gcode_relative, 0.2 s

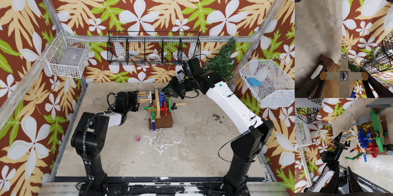R 387 -7 311, 33 67 -67, -15 -66 -73, 18. L 496 140 139, 82 -43 -36, 42 4 91, 75. Camera -125 85 874, 64 -1 -77, -1 -100 0

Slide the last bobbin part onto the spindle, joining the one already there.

T1 G91 G1 X0.0 Y0.0 Z0.0 A0.0 B0.0 C0.0 S17.8
T2 G91 G1 X0.0 Y-5.0 Z0.6 A-0.3 B0.3 C-0.4 S33.4
